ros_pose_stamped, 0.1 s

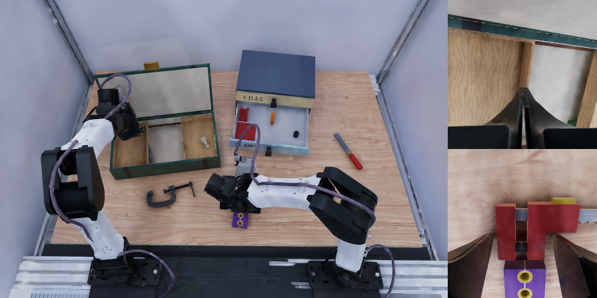R 209 -22 20, 52 -7 -85, -11 -99 2, 67. L 433 312 88, 63 -9 -77, 29 -90 34, 0. Camera -176 13 974, 52 2 -85, 1 -100 -1
right_pose: {position: {x: 0.2091, y: -0.0219, z: 0.0201}, orientation: {x: 0.960, y: -0.049, z: 0.274, w: 0.023}}
right_gripper: {position: 0.0669}
left_pose: {position: {x: 0.4330, y: 0.3117, z: 0.0883}, orientation: {x: 0.922, y: 0.195, z: 0.314, w: 0.118}}
left_gripper: {position: 0.0000}

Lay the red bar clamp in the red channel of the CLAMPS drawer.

right_pose: {position: {x: 0.2093, y: -0.0219, z: 0.0202}, orientation: {x: 0.960, y: -0.050, z: 0.274, w: 0.019}}
right_gripper: {position: 0.0237}
left_pose: {position: {x: 0.4336, y: 0.3132, z: 0.0898}, orientation: {x: 0.922, y: 0.195, z: 0.316, w: 0.113}}
